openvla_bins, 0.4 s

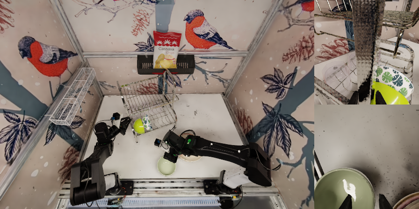R 54 298 775, -41 50 76, 37 -67 64, 32. L -181 94 828, 62 -54 57, 78 46 -42, 21. Camera 898, -1 -64 -77

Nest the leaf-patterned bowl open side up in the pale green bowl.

126 92 149 125 89 167 92 128 128 128 128 128 128 0
